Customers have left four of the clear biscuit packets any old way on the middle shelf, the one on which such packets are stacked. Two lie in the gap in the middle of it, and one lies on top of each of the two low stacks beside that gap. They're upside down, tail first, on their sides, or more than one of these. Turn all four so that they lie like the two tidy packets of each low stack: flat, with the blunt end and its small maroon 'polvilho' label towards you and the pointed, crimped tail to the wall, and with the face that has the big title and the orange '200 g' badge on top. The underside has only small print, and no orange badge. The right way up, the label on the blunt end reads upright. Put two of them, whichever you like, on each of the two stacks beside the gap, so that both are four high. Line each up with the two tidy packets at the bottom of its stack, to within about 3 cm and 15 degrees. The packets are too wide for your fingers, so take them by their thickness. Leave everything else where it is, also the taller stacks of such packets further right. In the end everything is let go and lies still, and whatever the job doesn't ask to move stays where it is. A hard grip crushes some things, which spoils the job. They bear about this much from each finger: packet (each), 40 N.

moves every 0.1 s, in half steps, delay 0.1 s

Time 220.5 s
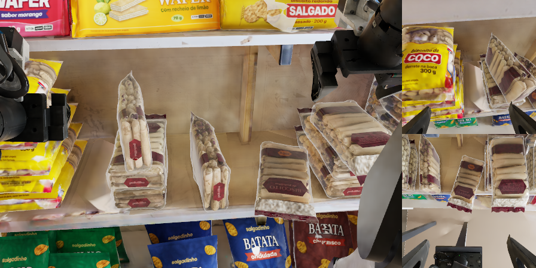C532 R553559369493587549599501511092 L438569376498537593600503501092

L514532501516476503500
L524530504522478501500
L542542505522480501500
L522540501512480505500
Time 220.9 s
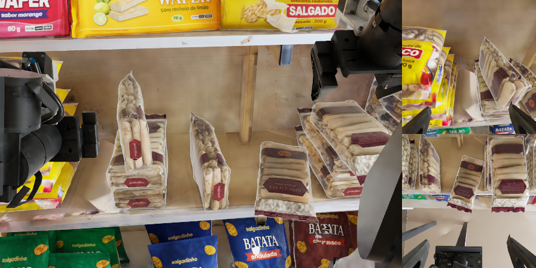C532 R553559369493587549599501511092 L447574377496525597600501504092

L520540505510478505500
L531532510516480503500
L547542513516482505500
L528542508507484509500
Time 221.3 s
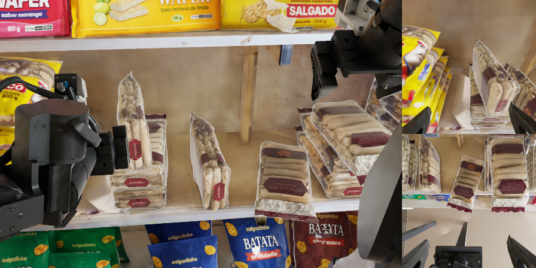C532 R553559369493587549599501511092 L456580379492516598600499509092

L524542508507484509500
L529532510514484503500
L535538510512488507500
L528542506505488512500
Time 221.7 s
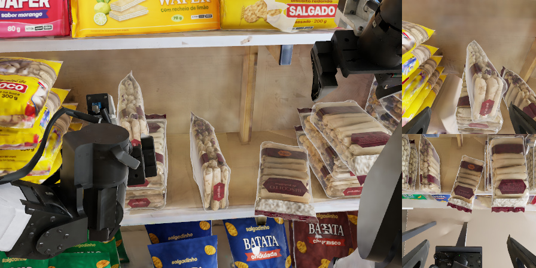C532 R553559369493587549599501511092 L464586382487509599599496514092

L516530501501490514500
L510524505503490512500
L505516508506490506500
L505522508503492510500
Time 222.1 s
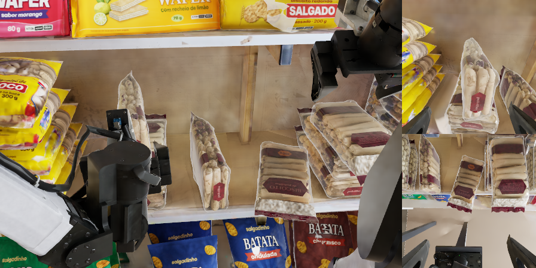C532 R553559369493587549599501511092 L468591383482505598598497518092

L506520506503492510500
L506516506503494510500
L506516506501494510500
L508514507501494510500
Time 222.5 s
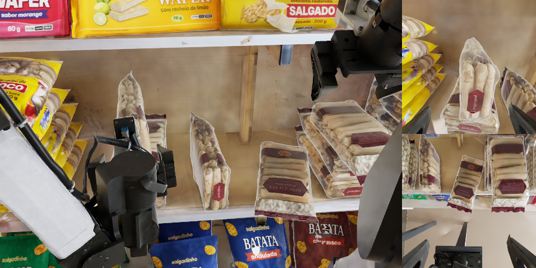C532 R553559369493587549599501511092 L469594385479501598598496521092

L508510507501494508500
L506504504502496506500
L508496505
L508494505
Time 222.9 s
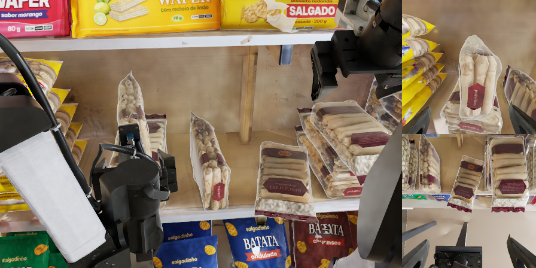C532 R553559369493587549599501511092 L469596386476500597597498524092

L508494503
L508492503
L508492503
L508492503
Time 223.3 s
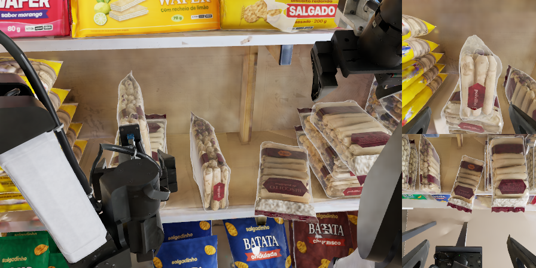C532 R553559369493587549599501511092 L469596386476500597597499524092

L506494502
L504498502
hold
hold
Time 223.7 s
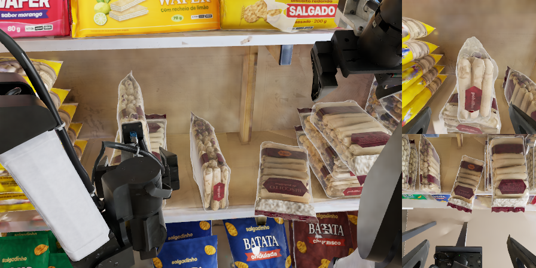C532 R553559369493587549599501511092 L469595386476499597597499524092

hold
hold
L499500516
L496500532500502500500
L495500546
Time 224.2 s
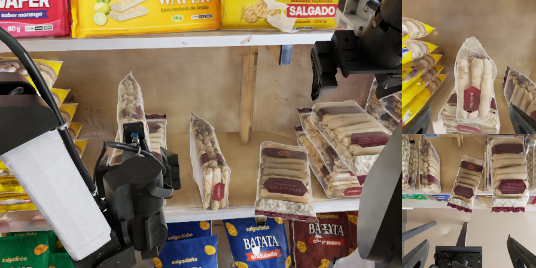C532 R553559369493587549599501511092 L470595387476499597597499524092

L490502557
L492502560500506502500
L494504558498508502500
L497504542498508502494
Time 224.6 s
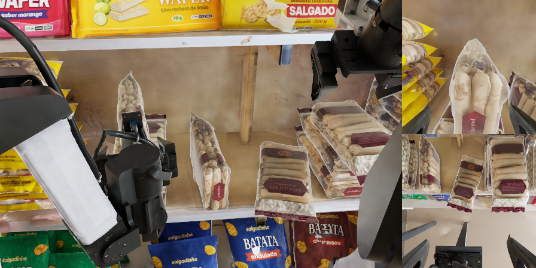C532 R553559369493587549599501511092 L468595395474498596596498526092

L502502530498508502494
L503504518498508502487
L501504512498506502487
L497506510498504502487
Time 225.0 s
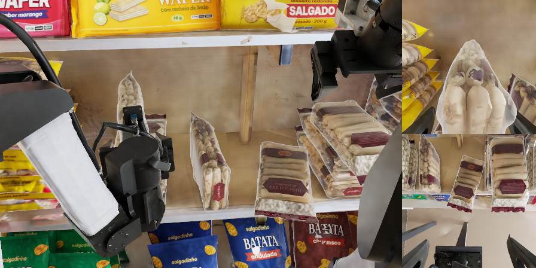C532 R553559369493587549599501511092 L468595398476499597597499524079

L497506508498502502487
L495506508498502502487
L495506508498502502487
L498504506498502500487
